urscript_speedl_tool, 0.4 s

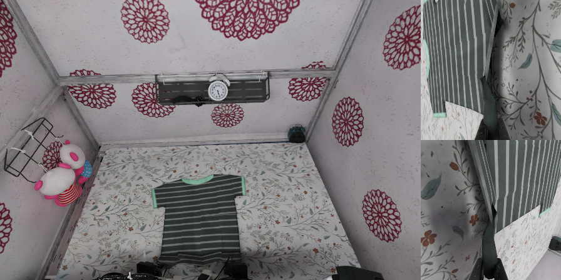R 60 813 193, -3 73 68, -1 -68 73, 11. L -172 809 187, 39 69 61, 2 65 -76, 11. Camera 887, -1 72 69, 100 2 0

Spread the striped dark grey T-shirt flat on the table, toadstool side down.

speedl(in_tool([0.000, -0.025, 0.004, 0.01, 0.00, 0.00]), a=5) # right
rq_move(255) # right
speedl(in_tool([-0.002, 0.024, 0.004, -0.04, 0.01, -0.02]), a=5) # left
rq_move(255) # left
